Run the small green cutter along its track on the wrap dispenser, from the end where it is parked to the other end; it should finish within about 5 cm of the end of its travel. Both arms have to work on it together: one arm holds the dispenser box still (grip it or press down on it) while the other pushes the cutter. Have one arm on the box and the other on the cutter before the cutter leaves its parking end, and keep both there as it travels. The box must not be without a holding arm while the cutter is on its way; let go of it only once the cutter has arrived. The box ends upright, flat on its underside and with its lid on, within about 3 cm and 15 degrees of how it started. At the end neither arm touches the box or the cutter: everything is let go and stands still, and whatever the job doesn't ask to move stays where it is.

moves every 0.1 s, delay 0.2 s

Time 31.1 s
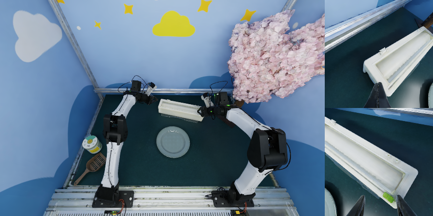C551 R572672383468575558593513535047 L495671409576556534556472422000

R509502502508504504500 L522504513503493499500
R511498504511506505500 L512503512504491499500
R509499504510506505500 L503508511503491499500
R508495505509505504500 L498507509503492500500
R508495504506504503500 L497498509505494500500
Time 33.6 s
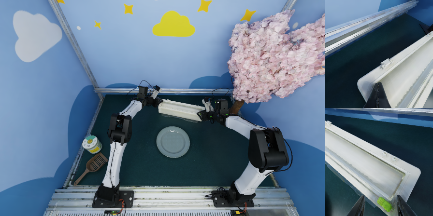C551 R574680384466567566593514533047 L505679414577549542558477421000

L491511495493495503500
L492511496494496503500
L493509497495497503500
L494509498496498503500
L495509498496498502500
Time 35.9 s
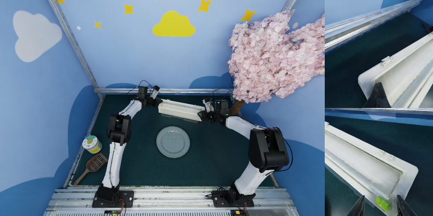C551 R574680384467566567594514532047 L504679413575551543560475424000

L498508500
R500500499500500500472 L498510500
R500499499500500500472 L497511500
R500499500500500500485 L498511500
R499498500500500500493 L498511500
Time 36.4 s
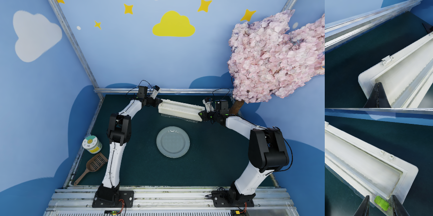C551 R574680384467567567594514532026 L503679413574552542561475424000

R493500501500500500493 L498511500
R487502503500500500493 L498511500
R473502506 L498511500
R461503510 L498511500
R456503512 L498511500
R454503512 L498511500
R454503512 L498510500
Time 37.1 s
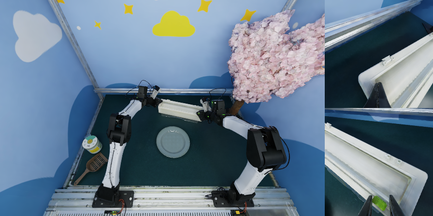C551 R567680386467566568594513532026 L503679413574552542560475424000

R456502512 L498510500
R455502512 L498510500
R455502512 L498510500
R457502511 L498510500
R456502511 L498510500
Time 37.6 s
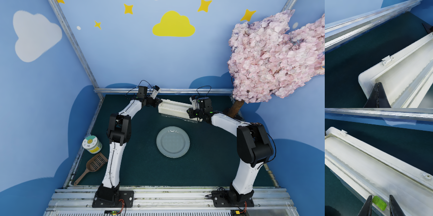C551 R550680391467566568594513532026 L503679413574552542560475424000

R456502511 L498510499
R457502510 L498510499
R456502510 L498510499
R455502510 L498510499
R457502510 L498510499
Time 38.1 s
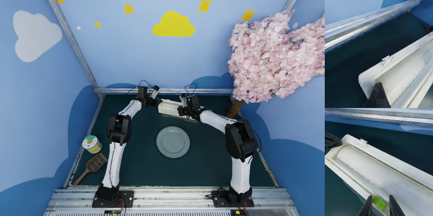C551 R534680395467566568594513533026 L503679413575551542560475424000

R457502510 L498510499498499501500
R459502509 L498510499498499501500
R461502509 L498510499497499501500
R472503506 L499510499497499502500
R477502505 L499509499497499501500
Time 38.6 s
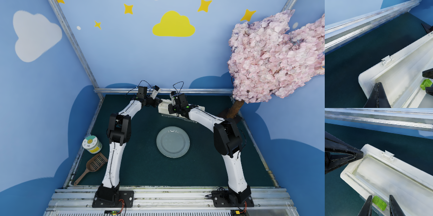C551 R517680399467566567593513533026 L503679413575551543560476424000

R480502504 L499508499498499501500
R480502504 L499507499
R482502504 L500506499
R486502503 L500506499
R491503501 L501503499
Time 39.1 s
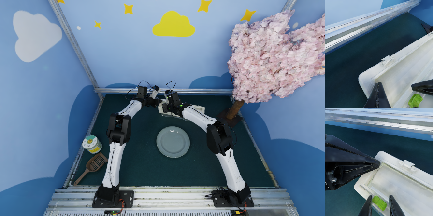C551 R510680401467566567593514533026 L503679413575551543560476424000

R495503500 L501500500499499501500
R496503500 L502497500500500500500
R497503500 L503495500
R496503500 L503493500
R497503500 L503493500
R496502500 L503493500
R497502500 L503493500
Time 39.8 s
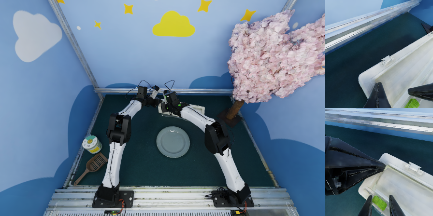C551 R508680402467566567593514533026 L503679413575551543560476424000

R497503500 L503494500
R497503500 L504494500
R497503500 L504494500
R497503500 L504494501
R497503500 L504494501
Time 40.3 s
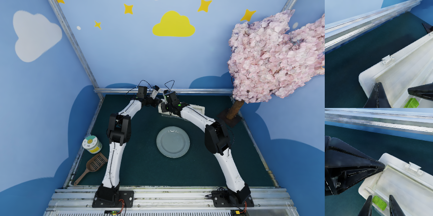C551 R508680402467566567593514533026 L503679413574552542560475424000

R497503500 L504494501
R496503500 L504494501
R497503500 L505494501
R497503500 L504494501
R497502500 L505494501
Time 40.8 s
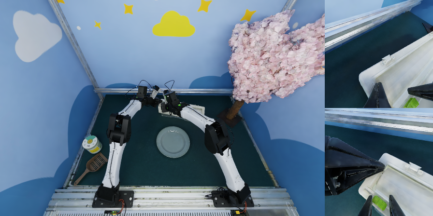C551 R508680402467566567593514533026 L503679413574552542561475424000

R497502500 L505494501
R499491501500501500518 L505488501503501499500
R501479502500500500518 L505483501504502498500
R505469504500501500512 L505483501504502498500
R507463505 L505483501504502498500
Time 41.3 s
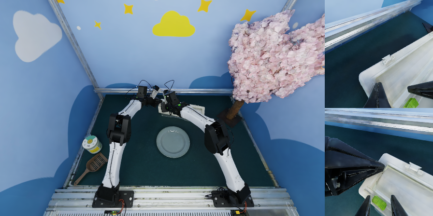C551 R508679402467567567594514532043 L503679413574552542561475425000

R513466505500502499500 L505483501504502498500
R521472506498503499500 L505483501504502498500
R528480507497504498500 L505483501505502498500
R531481509498505498500 L506483501505502498500
R531485509498505499500 L506484501505502498500
